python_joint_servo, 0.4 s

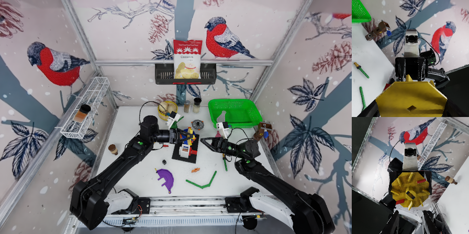R joints 25 57 28 46 -49 75, 211 -65 331, 24 95 20, 49 6 -87, 31. L joints -30 70 57 4 59 -52, 224 9 344, 1 -100 -9, -49 -8 86, 75. Camera -127 74 901, 65 -1 -76, -1 -100 1
right.servo_j([0.437, 0.992, 0.493, 0.809, -0.863, 1.318])
right.gripper.move(0.031)
left.servo_j([-0.529, 1.215, 0.993, 0.064, 1.023, -0.909])
left.gripper.move(0.075)

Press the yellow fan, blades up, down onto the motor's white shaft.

right.servo_j([0.495, 1.046, 0.540, 0.805, -0.819, 1.289])
left.servo_j([-0.531, 1.211, 0.992, 0.070, 1.022, -0.911])
left.gripper.move(0.034)
